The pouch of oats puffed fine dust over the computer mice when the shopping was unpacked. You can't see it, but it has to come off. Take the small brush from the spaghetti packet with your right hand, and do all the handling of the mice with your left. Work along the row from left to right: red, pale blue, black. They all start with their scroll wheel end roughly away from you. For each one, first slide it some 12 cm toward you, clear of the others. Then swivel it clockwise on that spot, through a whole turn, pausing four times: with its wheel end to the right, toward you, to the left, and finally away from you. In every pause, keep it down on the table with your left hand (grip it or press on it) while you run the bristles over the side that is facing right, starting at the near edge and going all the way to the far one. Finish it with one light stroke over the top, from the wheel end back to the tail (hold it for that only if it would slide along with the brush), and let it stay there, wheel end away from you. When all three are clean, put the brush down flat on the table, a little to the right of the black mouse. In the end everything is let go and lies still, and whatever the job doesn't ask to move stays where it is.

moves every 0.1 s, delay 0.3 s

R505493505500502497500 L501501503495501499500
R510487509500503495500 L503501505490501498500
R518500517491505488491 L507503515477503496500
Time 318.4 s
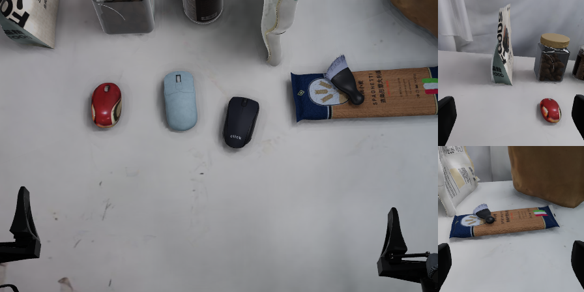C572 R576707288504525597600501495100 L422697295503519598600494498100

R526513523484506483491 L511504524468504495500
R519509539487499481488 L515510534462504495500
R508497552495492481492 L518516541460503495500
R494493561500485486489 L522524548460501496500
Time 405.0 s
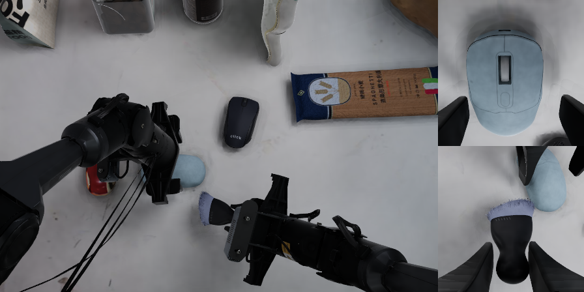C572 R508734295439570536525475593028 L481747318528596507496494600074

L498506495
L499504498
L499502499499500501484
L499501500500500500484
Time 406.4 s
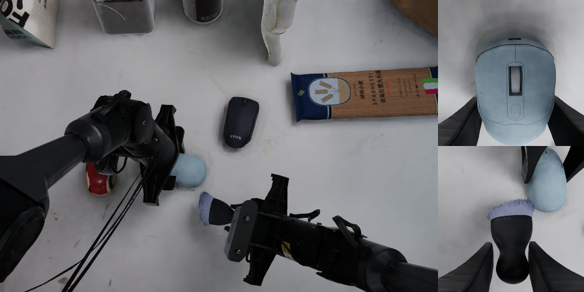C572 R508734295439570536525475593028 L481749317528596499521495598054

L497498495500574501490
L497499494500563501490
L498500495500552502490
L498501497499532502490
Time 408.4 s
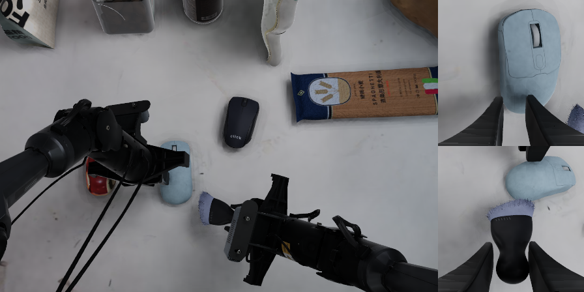C572 R508734295439570536525475593028 L476742312538592493592462501018

L499504502
L499504501
L499504501
L499504501
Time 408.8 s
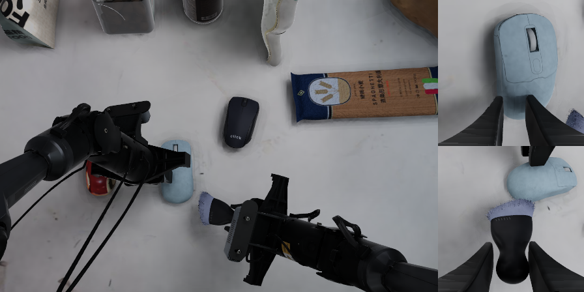C572 R508734295439570536525475593028 L477743313541591496591459500018

L498504501
L498504501
L498503500
L499503500
L499503500
L499503500
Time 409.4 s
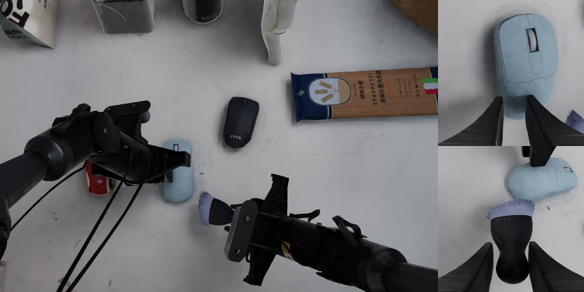C572 R508734295439570536525475593028 L477743313542591497591458500018

L498503501
L498503500
R494506503 L499503500
R488511506 L499503500
R483510510 L499503500
R477504512502499502490 L498503500
R479498511502499503490 L498503500
R483496509502499503490 L499503500
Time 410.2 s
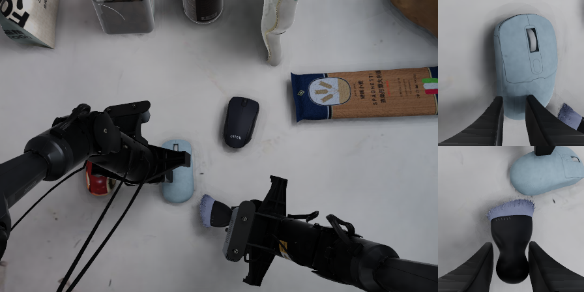C572 R508738295441573535525476594028 L477743313542591497591458500018

R490495512502499503490 L499503500
R495494515502499503490 L499503500
R496494520502499503490 L498503500
R497493523501500503490 L498503500
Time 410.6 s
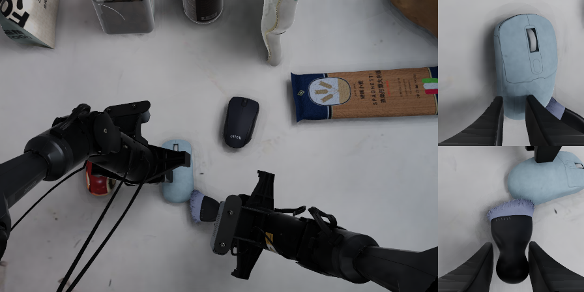C572 R504740298441573534524475594028 L477743313542591497591458500018

R496493526501500503490 L498503500
R495493526501500503490 L499503500
R494493528501501503490 L499503500
R494493529501501503490 L499503500
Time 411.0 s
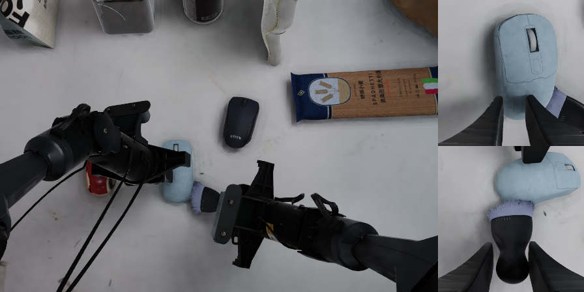C572 R504740302441573534523475594028 L477743313542591497591458500018

R493493530501500503490 L498503500
R493493529501500503490 L498503500
R492492529501500503490 L499503500
R492492528 L499503500
